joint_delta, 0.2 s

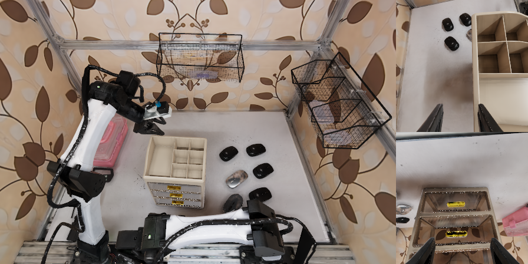R joints 93 107 95 -78 36 -85, 83 49 161, 57 3 -82, 4 100 6, 68. L joints -18 115 138 -93 37 72, 354 83 313, 8 -65 -75, -99 5 -15, 42. Camera -129 -58 883, 63 1 -78, 1 -100 -1

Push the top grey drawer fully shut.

R508509498457463530501 L508467516473512518501
